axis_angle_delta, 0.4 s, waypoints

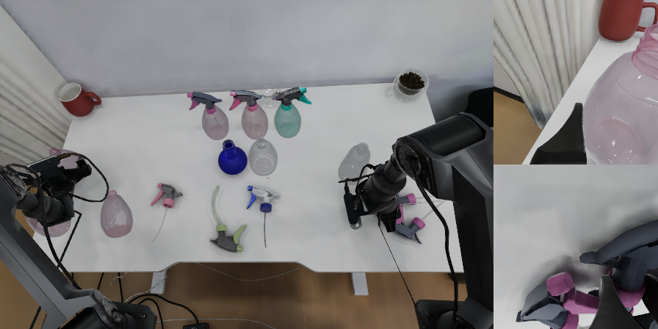R 297 -299 25, 20 -43 -88, 98 8 19, 29. L 446 616 63, 84 35 -41, 39 -92 0, 75. Camera 2 -1 850, 47 9 -88, 0 -100 -10

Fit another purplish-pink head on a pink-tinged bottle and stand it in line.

right position: 0.2 0.3 3.3; rotation: 0.85 -0.12 -0.51 1.0; gripper: 0.0
left position: -0.2 -1.5 2.7; rotation: 0.09 -0.68 -0.73 0.3; gripper: 3.6
